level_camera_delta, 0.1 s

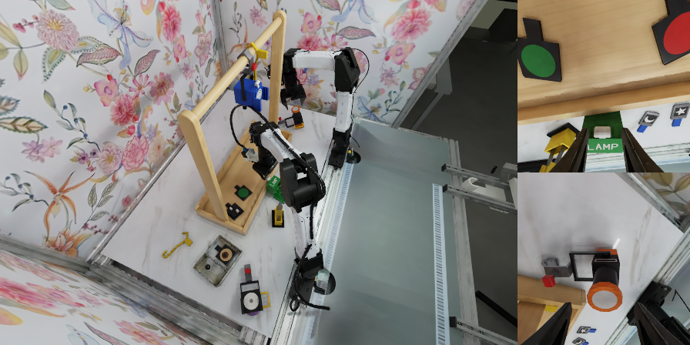R 172 733 904, 25 97 5, 96 -25 9, 69. L 27 785 525, 5 100 -3, 57 0 82, 38. Camera 883, -1 83 56, 100 1 0

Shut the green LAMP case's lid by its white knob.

R500500500500500500501 L502511495498500500499
